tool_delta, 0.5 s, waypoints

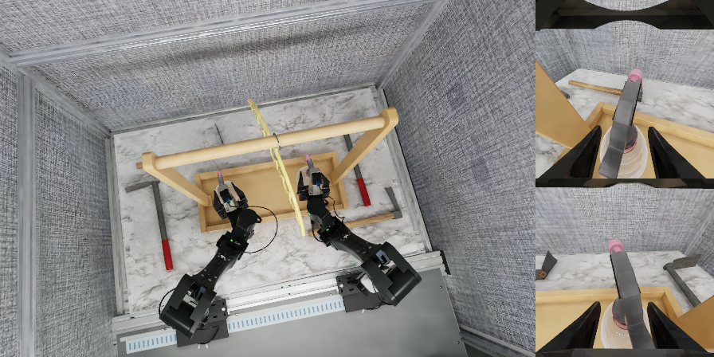R 146 1035 258, -10 28 96, 99 -1 11, 62. L -156 1030 199, -43 26 87, 89 0 45, 63. Camera 1168, 0 97 23, 100 0 0

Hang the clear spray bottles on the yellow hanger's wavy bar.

R505501501501503500499 L501501502498500501499
